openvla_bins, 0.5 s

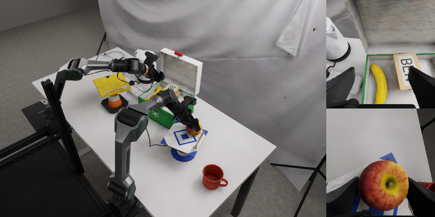R 138 80 1210, 56 58 58, 51 30 -80, 72. L -37 -180 1367, 44 5 90, 79 45 -41, 85. Camera 1037, 0 -74 -68

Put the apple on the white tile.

128 128 128 128 128 128 152 153 161 138 131 127 116 218
